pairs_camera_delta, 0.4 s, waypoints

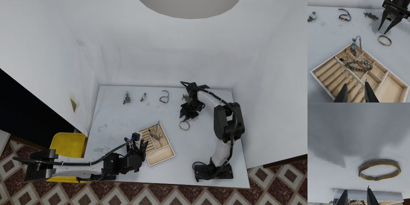R 175 97 1009, -34 64 69, 58 72 -38, 24. L -48 207 874, 49 -44 75, 87 26 -42, 21. Camera 980, -1 -47 -88

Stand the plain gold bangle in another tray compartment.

R: position x=-6 y=+22 z=+10 rotation rx=-0.2 ry=+0.7 rz=+1.4 grip=-1 | L: grip=+1
